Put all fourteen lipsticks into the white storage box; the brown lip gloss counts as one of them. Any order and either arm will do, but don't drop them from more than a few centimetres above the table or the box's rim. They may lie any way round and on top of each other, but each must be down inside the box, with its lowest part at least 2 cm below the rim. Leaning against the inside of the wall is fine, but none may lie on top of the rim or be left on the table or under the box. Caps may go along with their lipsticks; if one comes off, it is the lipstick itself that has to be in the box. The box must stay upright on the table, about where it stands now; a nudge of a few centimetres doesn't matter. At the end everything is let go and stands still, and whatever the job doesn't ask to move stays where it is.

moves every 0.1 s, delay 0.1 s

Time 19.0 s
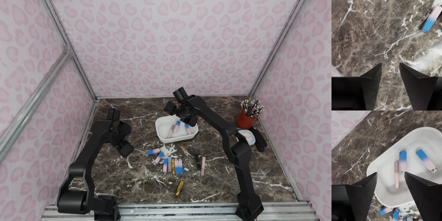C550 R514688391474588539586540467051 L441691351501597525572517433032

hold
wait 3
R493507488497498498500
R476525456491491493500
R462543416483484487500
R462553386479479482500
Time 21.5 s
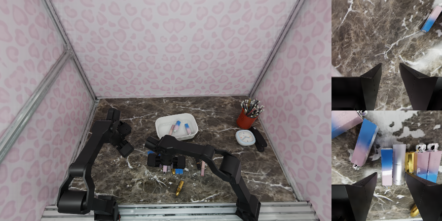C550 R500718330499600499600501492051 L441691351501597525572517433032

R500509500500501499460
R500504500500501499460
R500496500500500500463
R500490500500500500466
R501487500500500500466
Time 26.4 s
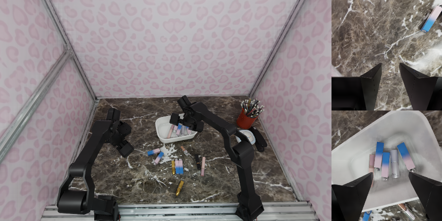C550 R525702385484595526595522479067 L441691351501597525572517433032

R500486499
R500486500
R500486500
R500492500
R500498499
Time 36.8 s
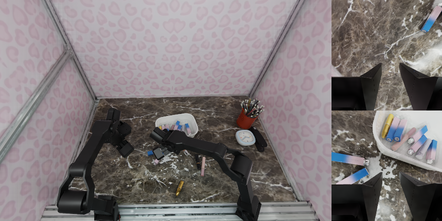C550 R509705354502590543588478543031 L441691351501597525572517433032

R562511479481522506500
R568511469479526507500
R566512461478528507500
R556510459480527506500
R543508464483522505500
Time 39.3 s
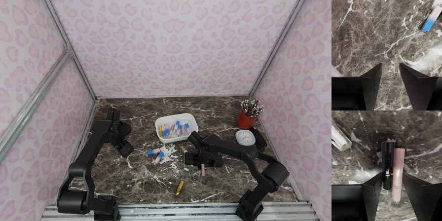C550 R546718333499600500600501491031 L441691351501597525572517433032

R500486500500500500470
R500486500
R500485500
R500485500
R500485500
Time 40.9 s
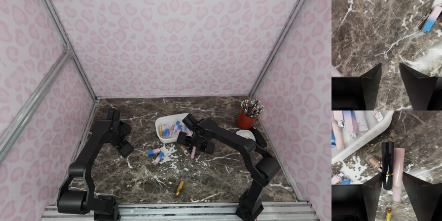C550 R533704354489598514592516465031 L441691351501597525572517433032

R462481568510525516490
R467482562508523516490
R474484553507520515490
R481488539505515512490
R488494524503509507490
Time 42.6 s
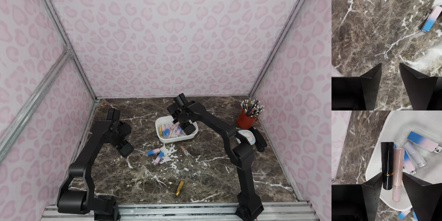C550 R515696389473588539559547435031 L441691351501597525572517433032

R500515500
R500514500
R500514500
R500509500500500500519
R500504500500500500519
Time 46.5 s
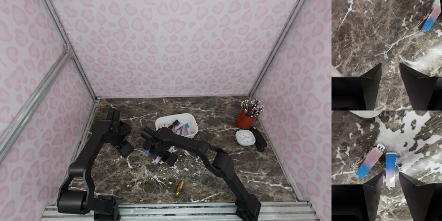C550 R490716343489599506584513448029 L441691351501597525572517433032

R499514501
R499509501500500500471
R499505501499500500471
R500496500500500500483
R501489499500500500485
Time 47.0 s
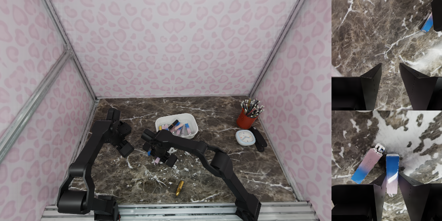C550 R489720343489599506584513448016 L441691351501597525572517433032

R502487499500500500485
R502485500500500500485
R501485499
R501485499
R501485499
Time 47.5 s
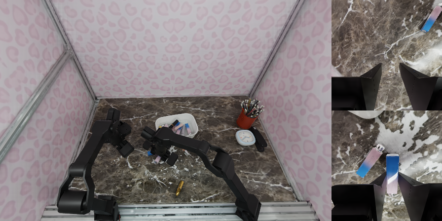C550 R490713343489599506584512448016 L441691351501597525572517433032

R502485500
R502485500
R501486499
R501486499
R502486499
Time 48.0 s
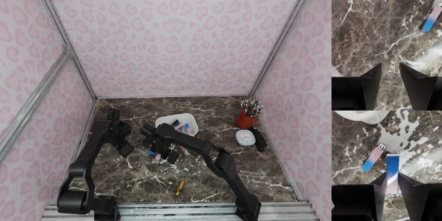C550 R491706342489599506584512448016 L441691351501597525572517433032

R502485500
R502485499
R501491500
R500497500
hold
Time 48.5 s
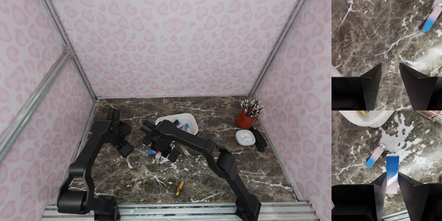C550 R491700342489599506584512448016 L441691351501597525572517433032

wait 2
R502500513501505502490
R507500547504517507490
R519498588508530514490
R536495615510540518490
R551492618512541519490
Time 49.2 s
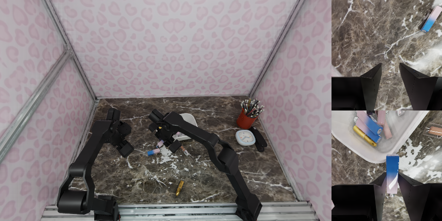C550 R499700371478595521558530424016 L441691351501597525572517433032

R556491601511536516490
R542493565508523511490
R518497526503509504490
R502500504
hold
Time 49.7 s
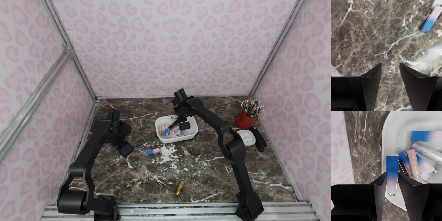C550 R516698400475588540523545414016 L441691351501597525572517433032

hold
hold
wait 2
L508503503498503500500
L530512510494511501500
L558525515490520502500
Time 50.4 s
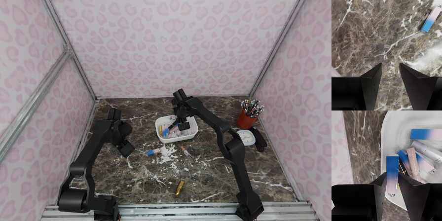C550 R515698400475588540523545414016 L446693353502598521568515428032

L579536511487526503500
L585542502486527504500
L575541493488523505500
L550529491492515504500
L520512496497506502500
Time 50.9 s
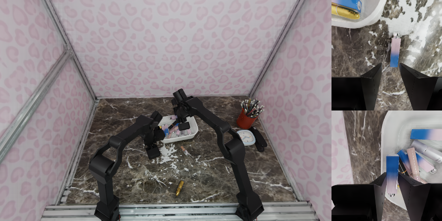C550 R515698400475588540523545414016 L480710354500600501535501406032

L503502500
hold
hold
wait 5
R500502501 L500506500
R500506500 L500511501
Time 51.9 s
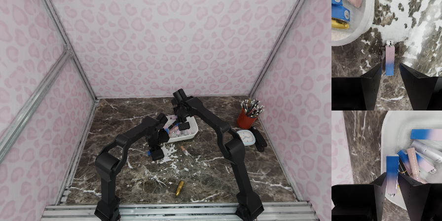C550 R515698400475588540523545414016 L482713353499600500533500406032

R500508500 L500514501
R500508500 L500514501
R500506499 L500515500
R500507499 L500515500
R500507500 L500509500500500500468
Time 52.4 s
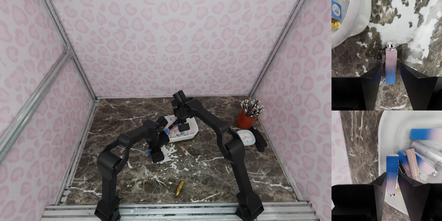C550 R515701400475589539523545414016 L483719353499600500533500406032

R500505500 L500503500500500500468
R500506500 L500495500500500500483
R500507500 L499489500500500500485
R500506500 L500486500500500500485
R500506500 L500485500500500500485
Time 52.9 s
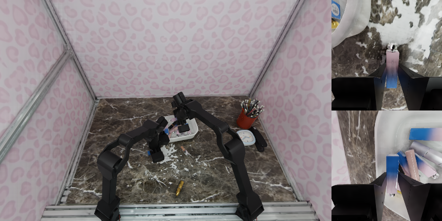C550 R515704400475588540523545414016 L482717353499600500533500406016

R500505500 L500491500
R500503500500500500516 L500491501
R500502499500500500516 L500491501
R500501499500500500515 L500490500
R500494499 L500489500
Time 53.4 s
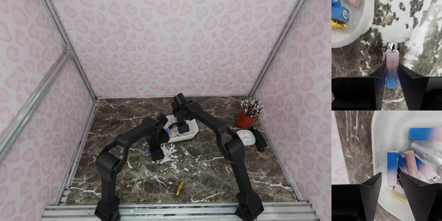C550 R515705399475588540523545414032 L482713353499600499533500406016

R500489499 L500487501
R501485500 L499485501
R501485500 L500485500
R500486500 L500485500
R500486500 L500485500
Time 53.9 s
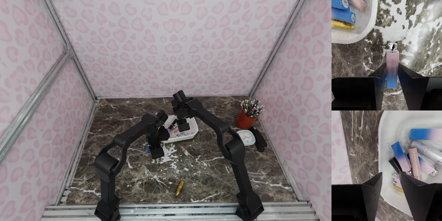C550 R515698400475588540523545414031 L483706353499600499533500406016

R500492500 L500491500
R500497499 L500497501
R500501500
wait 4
R504498499
R515490496500502500500
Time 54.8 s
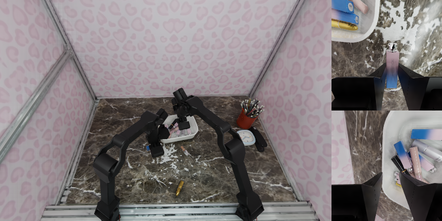C550 R515696399475588540523545414031 L483704353499600500533500406016

R529482492500505500500
R542474488501507501500
R550471482501508501500
R556471476501508500500
R557474470501509500500
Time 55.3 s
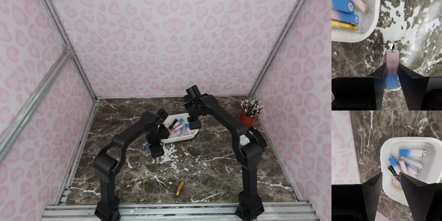C550 R536683392479588543513547413031 L483704353499600500533500406016

R555479467501509500500
R549485466501508500500
R541490469501507500500
R530494474501506500500
R518497484501503501500
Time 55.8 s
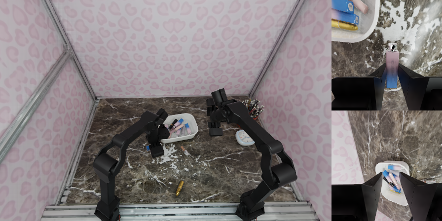C550 R558676376485587547501548412031 L483704353499600500533500406016

R507499493
hold
hold
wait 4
L504499503501499499490
L513496514503497498490
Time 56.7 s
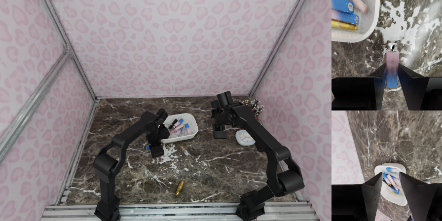C550 R560675375485586548500549413031 L483704354499600500533500406016

L525492527506494496490
L537489537509492493490
L544489541510491492490
L547488541510491491490
L547488537509491490490
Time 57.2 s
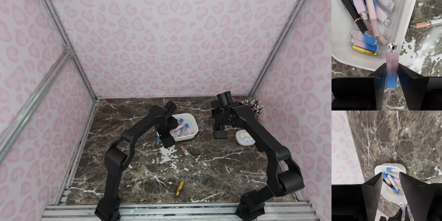C550 R560675375485586548500549413031 L501700371509599515545509411016

L542489531508492490490
L534491523506493492490
L520495514504496495490
L508498506
hold
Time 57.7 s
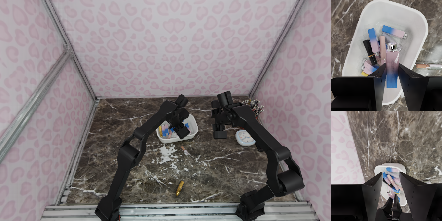C550 R560675375485586548500549413031 L515697381518595525555512417016

hold
hold
hold
L500506500
L500511500
L500515500
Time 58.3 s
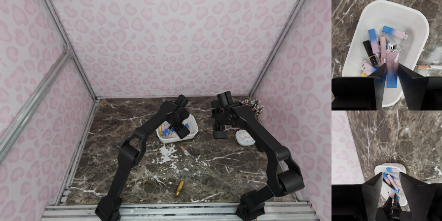C550 R560675375485586548500549413031 L515699381518595525555512417016

L500514500
L500509500
L500508500
L500508500
L500509499
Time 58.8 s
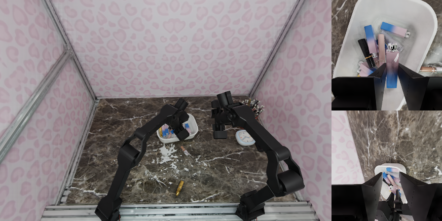C550 R560675375485586548500549413031 L515704381518595525555512417016

L500505500499500501516
L500502500500500500516
L500495500500500500515
L499490499
L500484500500500500495
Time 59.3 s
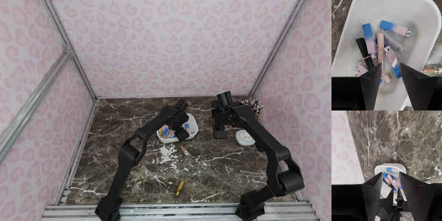C550 R560675375485586548500549413031 L515705381517595525555511417032

L500485500
L500485500
L499486499
L500491500
L500497500
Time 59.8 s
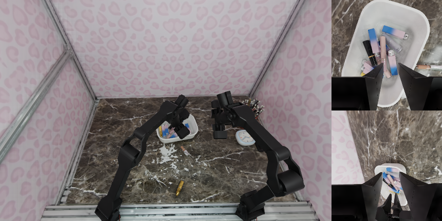C550 R560675375485586548500549413031 L515697381517595525555511417027

hold
hold
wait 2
L501501497500499500500
L505502490498498500500
L510505479496496499500
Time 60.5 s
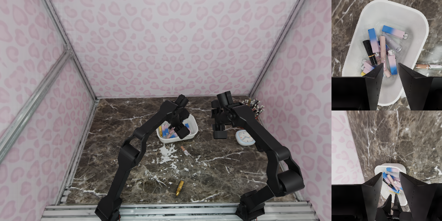C550 R560675375485586548500549413031 L516698380517596524555511417027

L514506469494494499500
L516509459493492499500
L517510451492490500500
L515512444491489501500
L512512440491489501500
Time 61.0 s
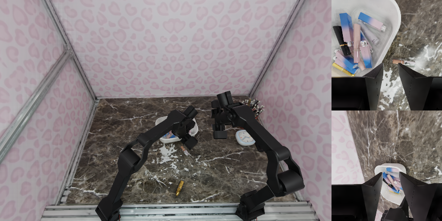C550 R560675375485586548500549413031 L523702358514598515567501426027

L507513437491488502500
L503514437491487503500
L498515437492487504500
L494514440493488504500
L489513445495488504500
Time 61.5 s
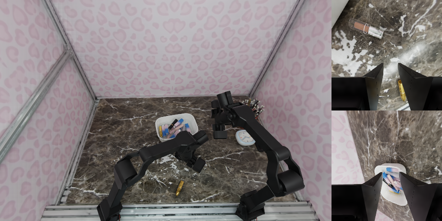C550 R560675375485586548500549413031 L524708327506600505581497442027

L487511452496489505500
L487510458496490505500
L488509466497492504500
L489507476498494503500
L493504486499497502500
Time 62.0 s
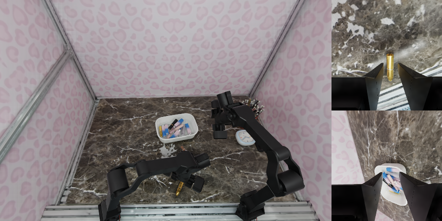C550 R560675375485586548500549413031 L518712308499600500590501456027

L497501495
hold
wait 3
L500506499
L501511499
L501514500
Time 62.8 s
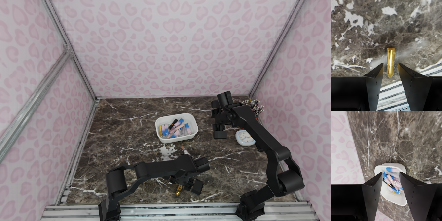C550 R560675375485586548500549413031 L517714307498600500590501456027

L500514500
L500509500
L501508500
L501509500
L500509500
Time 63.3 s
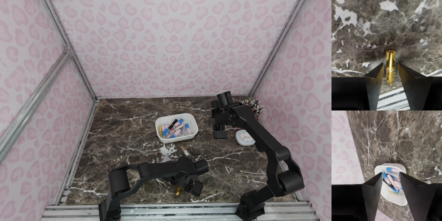C550 R560675375485586548500549413031 L517719307499600500590501456027

L500505500500500499473
L499502500500500500473
L499495500500500500485
L500489500500500500487
L501485500500500500487
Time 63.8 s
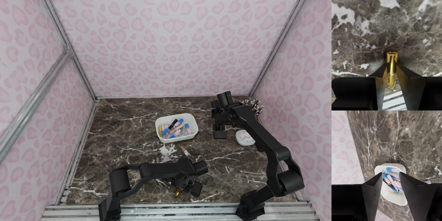C550 R560675375485586548500549413031 L517719307499600500590501456014

L501485500500500500487
L501485500
L500485500
L500491500
L500497500
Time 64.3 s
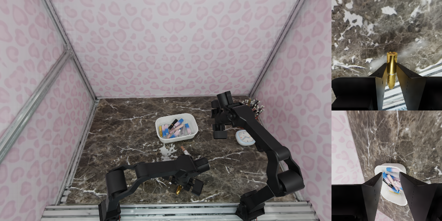C550 R560675375485586548500549413031 L517713307499600500590501456014

hold
hold
L502498508501496499490
L506493529502485496490
L509487559503471493490
L504482586504460490490
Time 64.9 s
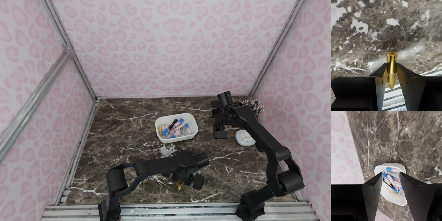C550 R560675375485586548500549413031 L519710317504600502597497474014

L493478606505453488490
L477476614505450487490
L462476611506451487490
L453478598506456489490
L455482575505465491490
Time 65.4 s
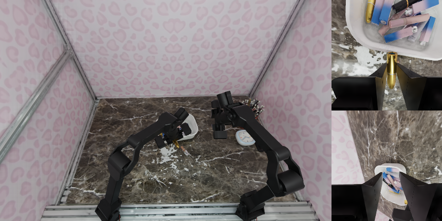C550 R560675375485586548500549413031 L509701366514597519586478546014

L470488545503479494490
L487496518501491498490
L499499503
hold
hold
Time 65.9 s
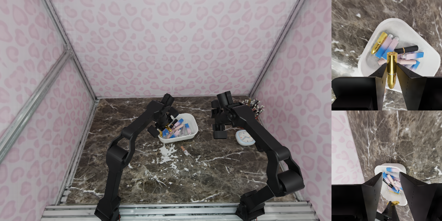C550 R560675375485586548500549413031 L499697382515595526570471566014

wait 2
L499506500
L500512501
L500515500
L500513500
L500511500
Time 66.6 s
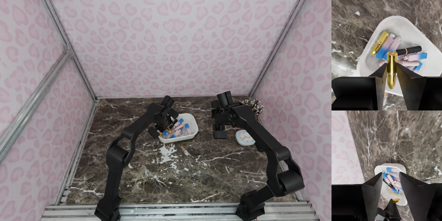C550 R560675375485586548500549413031 L499702382515595526570471566014

L500509500
L500505500500500500518
L500503500500500500518
L500496500500500500517
L500489499
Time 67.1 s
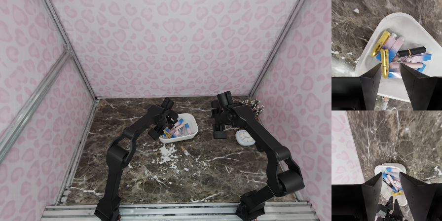C550 R560675375485586548500549413031 L499703382515595526570471566034

L500485500
L500485500
L500485500
L499485499
L500491500
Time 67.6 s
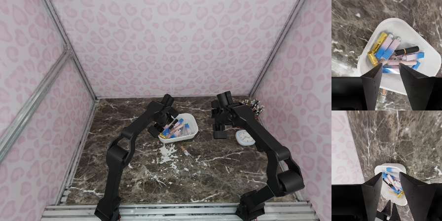C550 R560675375485586548500549413031 L499696382515595526570471566031

L501497500
hold
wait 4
L518508485497503500500
L555524451489510503500
L580536420483514507500
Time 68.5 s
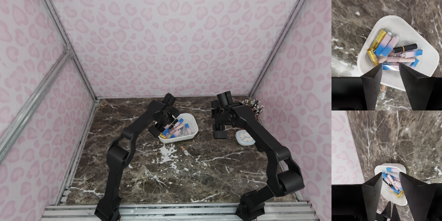C550 R560675375485586548500549413031 L507699375515597522573475563031

L565530425486512507500
L528514462493506504500
L504503494
L499499503
hold
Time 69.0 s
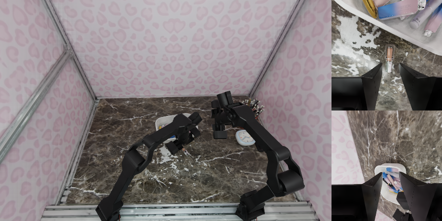C550 R560675375485586548500549413031 L524707356510599507581488558031

hold
hold
hold
L500506500
L501512501
L501515502
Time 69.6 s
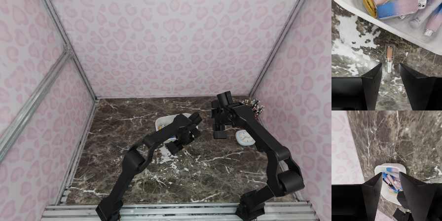C550 R560675375485586548500549413031 L524709356510599507581488557031

L501514502
L502514501500499500500
L502514501
L502515500
L501514501
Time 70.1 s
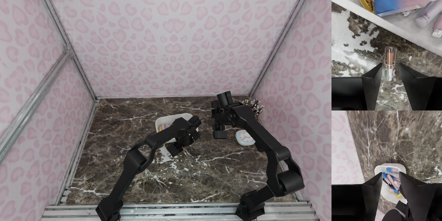C550 R560675375485586548500549413031 L525715356510599507581488558031

L502514501
L502514501
L501509500500500500469
L500505500500500500469
L499496500500500500480
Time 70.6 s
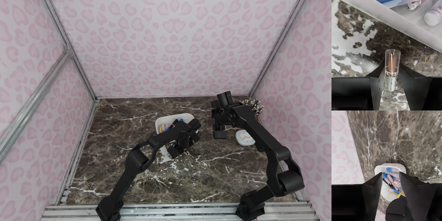C550 R560675375485586548500549413031 L525721357510599507581488558021

L499489499500500500481
L499485498500500500481
L499484499500500500481
L498485499
L498486499
